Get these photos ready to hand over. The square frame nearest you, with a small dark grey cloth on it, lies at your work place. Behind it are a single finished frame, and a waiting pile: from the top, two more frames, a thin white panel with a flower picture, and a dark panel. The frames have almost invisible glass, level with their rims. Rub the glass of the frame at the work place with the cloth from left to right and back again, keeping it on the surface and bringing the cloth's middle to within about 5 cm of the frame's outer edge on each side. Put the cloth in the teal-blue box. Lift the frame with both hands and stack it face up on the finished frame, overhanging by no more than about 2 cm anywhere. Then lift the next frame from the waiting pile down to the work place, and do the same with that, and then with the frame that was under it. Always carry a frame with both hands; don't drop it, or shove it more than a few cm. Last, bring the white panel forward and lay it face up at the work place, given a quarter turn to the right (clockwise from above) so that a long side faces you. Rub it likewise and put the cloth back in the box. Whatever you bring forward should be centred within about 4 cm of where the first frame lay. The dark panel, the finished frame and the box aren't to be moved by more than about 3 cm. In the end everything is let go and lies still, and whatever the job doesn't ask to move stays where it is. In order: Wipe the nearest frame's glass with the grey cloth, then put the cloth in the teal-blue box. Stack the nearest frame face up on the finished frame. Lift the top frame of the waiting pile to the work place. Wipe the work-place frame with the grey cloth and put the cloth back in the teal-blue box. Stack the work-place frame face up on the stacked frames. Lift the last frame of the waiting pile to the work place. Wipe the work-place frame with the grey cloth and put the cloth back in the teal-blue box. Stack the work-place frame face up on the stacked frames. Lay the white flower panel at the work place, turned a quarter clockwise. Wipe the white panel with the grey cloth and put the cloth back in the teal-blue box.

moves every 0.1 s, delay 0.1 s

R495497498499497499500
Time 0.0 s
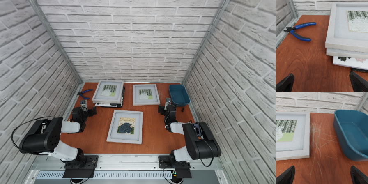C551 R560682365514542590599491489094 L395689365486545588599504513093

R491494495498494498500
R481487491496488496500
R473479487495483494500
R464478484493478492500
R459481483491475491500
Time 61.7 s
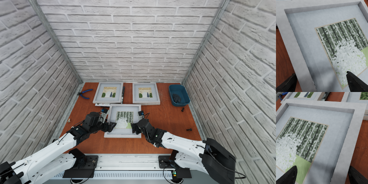C551 R497680325455562564589525539087 L451682326546572552587476457083

R483493503509498516500 L528484525518499484500
R481486507509498516500 L526476528518500484500
R482483507508498515500 L524473527518501484500
R484480507508497514500 L524470527517501484500
R484481506507497513500 L523471526517502484500
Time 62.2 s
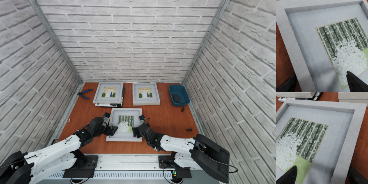C551 R498689323454562564589525539087 L453692323544573552588476459083

R485483506507497512500 L523472524516502485500
R485484505506497511500 L523472523515502485500
R486484505506497511500 L522472523515502486500
R487484505506497510500 L522472523514502486500
R487486504506497510500 L522473522514502486500
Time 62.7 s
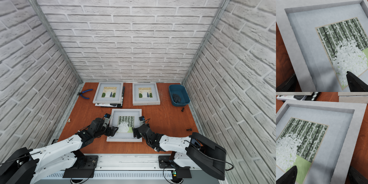C551 R498692323455562564589525539087 L453695323544573552588476459083

R487485504505497510500 L522472522514502486500
R487483504505497510500 L521470522515502486500
R487480506506497510500 L522468524515502486500
R487480506506497511500 L521467524515502486500
R487480506506497511500 L521467524515502486500
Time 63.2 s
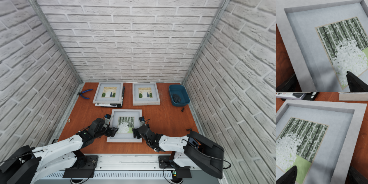C551 R498694322455562564589525539087 L453696323544574551588476459083

R487480506506497511500 L521467524515502486500
R487480506506497510500 L521467524515502486500
R487479506506497510500 L521467524515502486500
R487479506506497510500 L521467524515502486500
R488482505506497510500 L522469524515502486500
R489485505505498510500 L523472524515502486500
R489488505505498510500 L523475524515502486500
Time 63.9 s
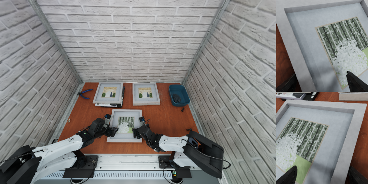C551 R499694322455562564589525539087 L453696323544574551588476459083

R489490505506498510500 L523476524515502486500
R489490505506498511500 L522475524515502486500
R489490505506498511500 L522475524515502486500
R489489504505498510500 L520476523514502486500
R491493502502497508500 L519478520512502487500
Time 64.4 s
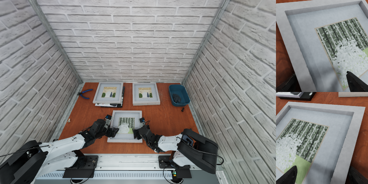C551 R499697322455561565589525538087 L453699323544574551588476458083

R501498500501498504500 L509485515509500491500
R511503499499500500500 L498492511506498495500
R520508500498502497500 L488499508503496499500
R530514500497505493500 L478507505500494502500
R529502501498505493500 L479495506501494503500
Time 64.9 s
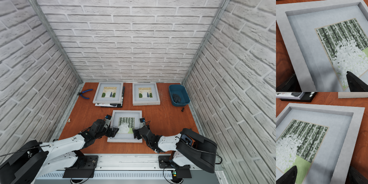C551 R499697322453560565588526539087 L453699323545573551587476457083

R528491501498505493500 L480484506501495503500
R534483508497505492505 L472478508502493504500
R539482515496506490505 L464475514502491506500
R550492521493508486500 L453484514502490509500
R556505520489507483500 L447492513501490511500
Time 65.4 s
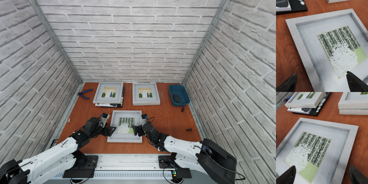C551 R500682325449554566586532541091 L448689323547570553587475457083

R558512518487506482500 L444497511501490511500
R556513516487505483500 L445495511501491511500
R553509514487504485500 L446491512503492510500
R552507515488504486500 L447489514504492510500
R542511507489504488500 L460493511503494509500
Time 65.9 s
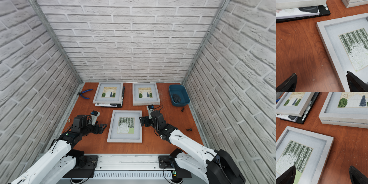C551 R514675337457562565590527533091 L430684326536573558592482465083

R542514507489504488500 L461493511503495509500
R545517508487504488500 L456491512504494509500
R552513516487506488500 L446487515505491509500
R543513509489506489500 L458491513504493508500
R541515507489505490500 L461493512503494508500
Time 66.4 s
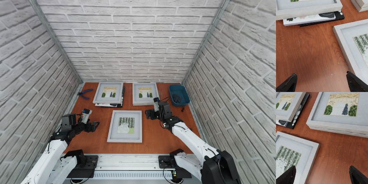C551 R525670346462567564592524529091 L417680328529572563595489469083

R545519507487505489500 L458495511503494508500
R554518514486507489500 L447492513503491509500
R546517508488507490500 L456493512503492508500
R544518505488505491500 L465495510503494507500
R547520505487506491500 L469497508502494506500
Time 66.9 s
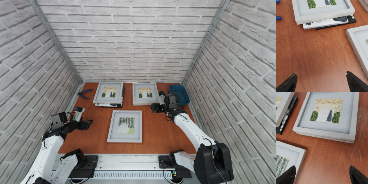C551 R535667355468571562594520526091 L406676331523571567596495472083

R553520511486507491500 L465498508501493506500
R546520505487507492500 L469498508501493506500
R544521502487506492500 L475500507501494505500
R546522503486506492500 L480502506500494504500
R552522509485507492500 L480502505500493504500
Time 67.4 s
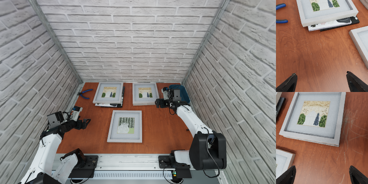C551 R546667364473576560596517522091 L402675332521570568596498472083

R546522502486507493500 L480502505500493504500
R545522500486507493500 L480502505500492504500
R546522499485507493500 L482502506500493504500
R552522506485508493500 L485500505500495503500
R547523499485508494500 L489499504501496503500
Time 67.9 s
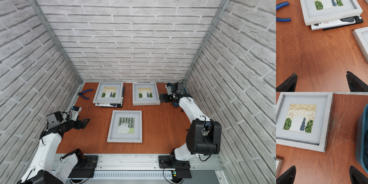C551 R557667374479579558598513518091 L399676332518571568597499475083

R547524496485508494500 L494498502501498502500
R549523497484508493500 L498499501
R555522503484508493500
R549523496484508493500
R550526493483509493500
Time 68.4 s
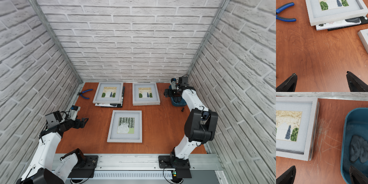C551 R569666385484581556599510514091 L397675333515571569597501478083

R550526493482509493500
R556524500482509493500
R549526492483509494500
R549527486482509494500
R545527483482508494500
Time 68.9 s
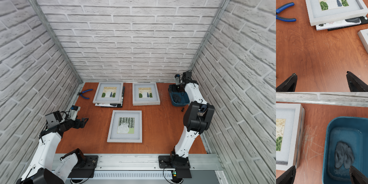C551 R580666394490584553599506509091 L397675333515571569597501478083

R545525488483508494500
R542526486483508495500
R541528481482508496500
R537527476483508496500
R534527475484508497500
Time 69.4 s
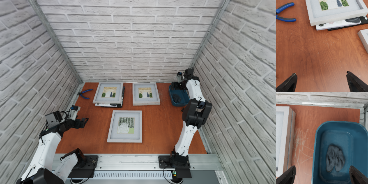C551 R587666400494586550600503506091 L397675333515571569597501478083

R532527474484507497500
R533525478485507497500
R534526478485507496500
R535526477485507496500
R534527476484507497500
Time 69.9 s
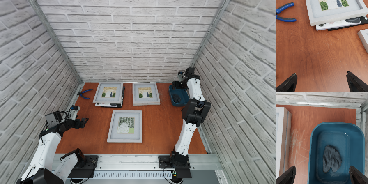C551 R590666402495587549600502505091 L397675333515571569597502478083

R532527475485507497500
R529527473485507497500
R527527471485507498500
R526526472485506498500
R526526473486506498500
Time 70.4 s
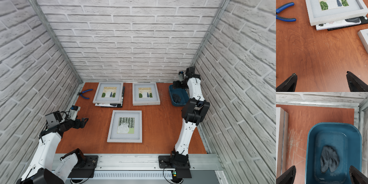C551 R591666403496588548600502504091 L397675333515571569597501478083

R526526473486506498500
R523524475488506498500
R514519481490504499500
R503513488493501500500
R498506495497500500500
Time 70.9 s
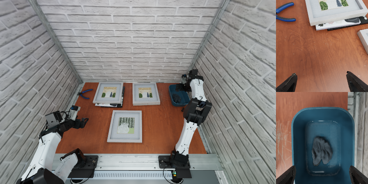C551 R599672396501592538600500498091 L397675333515571569597501477083

R496501499
R496498501
R497496502
R497494503
R498494503
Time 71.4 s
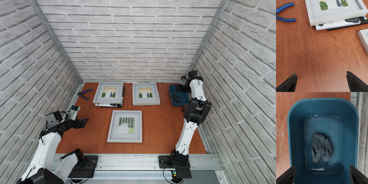C551 R599674395501594535600500498091 L397675333515571569597501477083

R499493503
R500493502
R500494502
R500494501
R500495500
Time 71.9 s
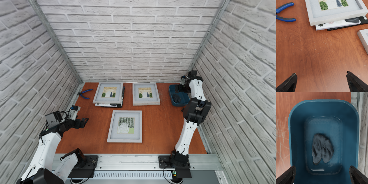C551 R599674395501593536600500498091 L397675333515571569597501477083

R500495500
R500495500
R499495500
R500495500
R500496500
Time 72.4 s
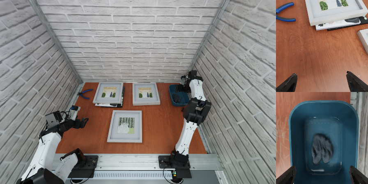C551 R599674396501593536600500498091 L397675333515571569597501477083

hold
hold
hold
R501509501500503501500
R503519501500506501500
R503533502500507501500
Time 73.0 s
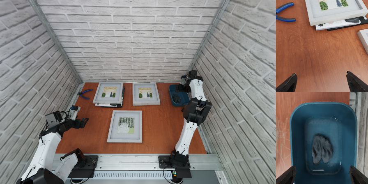C551 R599674396501593537600500498091 L397675333515571569597501477083

R504541503500506500500
R505539505501505499500
R506525507502503498500
R506520508503503498500
R505521508502502498500
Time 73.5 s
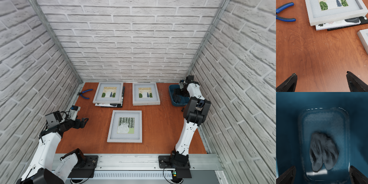C551 R598686395501593536600502493091 L397675333515571569597501477083

R504526503
R504526502
R504524501
R503524501
R503525500
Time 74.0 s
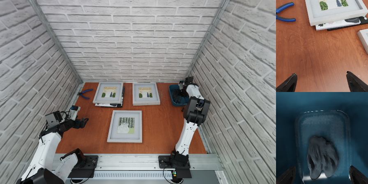C551 R599689396502592539600501493091 L397675333515571569597501477083

R503527499497502499500
R502528498497502499500
R502530498497502499500
R502527498497502499500
R502523499497502499500
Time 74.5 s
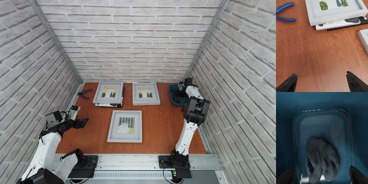C551 R599692396502592539600501493091 L397675333515571569597501477083

R502520499497501500500
R502521498496501500500
R502521497496501500495
R502521497496502499495
R502520497496501500490
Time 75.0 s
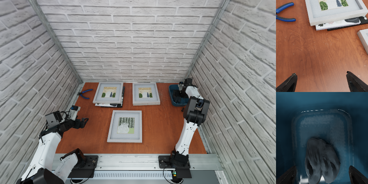C551 R599693397502592540600501493088 L397675333515571569597501477083

R501517497496501500490
R500512497497501500490
R500503499499501500490
R499499500500500500490
R500499500500500500490
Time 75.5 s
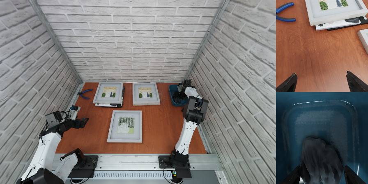C551 R600698396503593537600500492074 L397675333515571569597501477083

R499499499500500500495
R500499499500500500495
R500499500500500500495
R500499500500500500505
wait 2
R499489499
R499479499
R499460499
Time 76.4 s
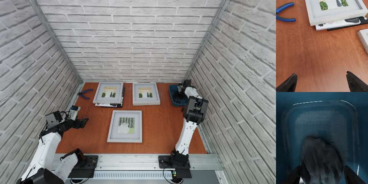C551 R600698396503593537600500491074 L397675333515571569597501477083

R499442499
R497430501
R494428497
R479444487
R467457480
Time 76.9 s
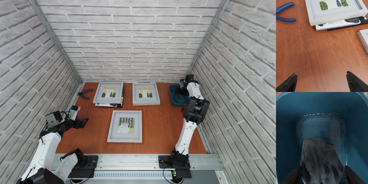C551 R599684397503593535600500491074 L397675333515571569597501477083

R469468482
R467475484503501500500
R469480486504503500500
R466483482504504500500
R475479491506503499500
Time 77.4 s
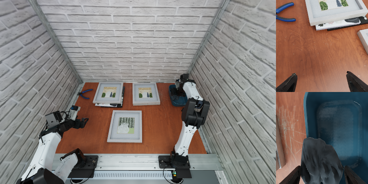C551 R584680388502595531600501492074 L397675333515571569597501477083

R474476494508503499500
R474476494509503499500
R468479489507503499500
R474479493507503499500
R473479495508503499500
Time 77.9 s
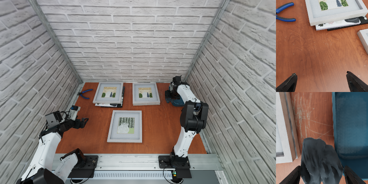C551 R571679381502595530600500491074 L397675333515571569597501477083

R473481492507504500500
R468482487506504500500
R474480492507503500500
R474480492507504500500
R474481491507505500500
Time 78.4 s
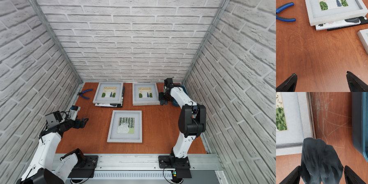C551 R557678376503595531600500491074 L397675333515571569597501477083

R468483488506504500500
R473483491506503500500
R474483491506504500500
R474484490506505500500
R468484486506505500500
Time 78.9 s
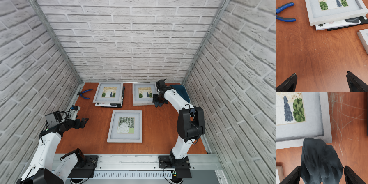C551 R544678370504595532599499489074 L397675333515571569597501477083

R474483490506504501500
R475483490506504501500
R475484488505505501500
R470486484504505500500
R474486487504504501500
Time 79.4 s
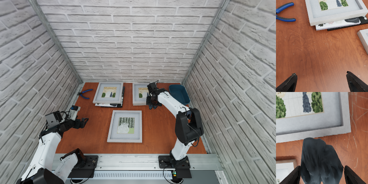C551 R530677365504594533599499488074 L397675333515571569597501477083

R476486486504505501500
R476486486504506500500
R472487484504506500500
R476487487503504500500
R476487489503505501500
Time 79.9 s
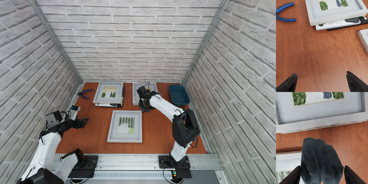C551 R516677358505594534599500488074 L397675333515571569597501477083

R474487491504506500500
R468489489504505500500
R473493491503504500500
R475497490502504500500
R475497491502506499500
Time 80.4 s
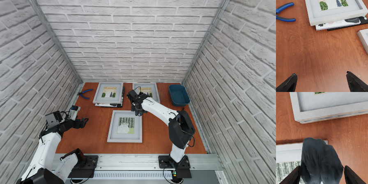C551 R503676351504594535599501487074 L397675333515571569597501477083

R468496489502505499500
R472495491502504499500
R474497490502504500500
R475498490502505499500
R469499488502505499500
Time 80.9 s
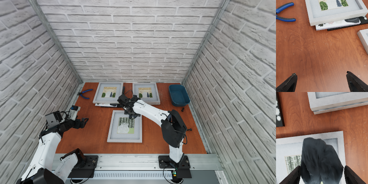C551 R491677346505594534599501484074 L397675333515571569597501477083

R474498491502504499500
R475500490502504499500
R476501490502505498500
R470502488503505499500
R476501490502503499500
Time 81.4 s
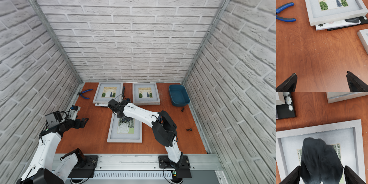C551 R477680340505594534598501482074 L397675333515571569597501477083

R477502489502504498500
R475501491502504498500
R469503489503504498500
R477503489502503498500
R479505488502503498500
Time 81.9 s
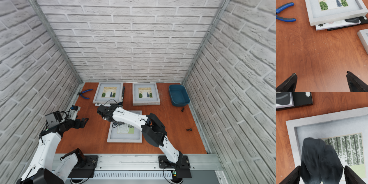C551 R462683334504594535598503481074 L397675333515571569597501477083

R480504490502504497500
R476504492502504498500
R483504492502503497500
R493508494501502497500
R500509498501502496500
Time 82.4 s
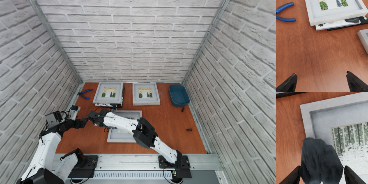C551 R451687329504594535598503480074 L397675333515571569597501477083

R500510502502502497500
R498510502502502497500
R498507501503501498500
R498504502503501499500
R499503503503501499500
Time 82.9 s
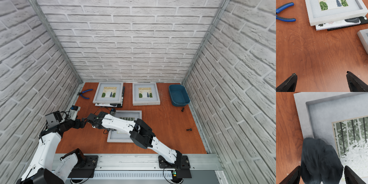C551 R450692327507594534598501478074 L397675333515571569597501477083

R501506505503501499500
R503509505503500498500
R504510504502500497500
R504506504502500497500
R505506504501500497500
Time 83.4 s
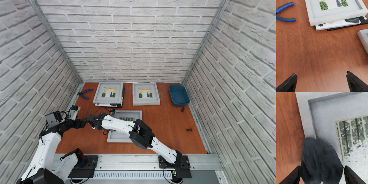C551 R449693327506593535597502478074 L397675333515571569597501477083

R505506504501500497500
R505506504501500497500
R505506504501500497500
R505506503501500497500
R505506503501500497500
R505505503
R505505503
R504505502
R504505501
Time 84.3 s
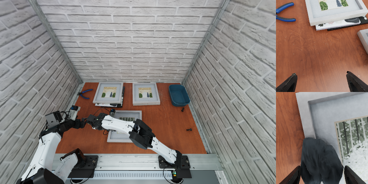C551 R449693327506593536597502478074 L397675333515571569597501477083

R503505500
R514504500
R525504500
R538504500
R549506500497500497500
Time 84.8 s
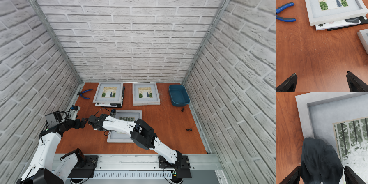C551 R452693327504592539598505479074 L397675333515571569597501477083

R552507500496501497500
R551506499496501497500
R550506498496500497500
R550506496496499497500
R552507496495499496500
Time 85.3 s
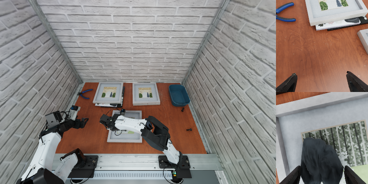C551 R469693328505591541597505477074 L397675333515571569597501477083

R553507495495499496500
R553507495494499496500
R554507493494499496500
R555507492494499496500
R553506491494499497500
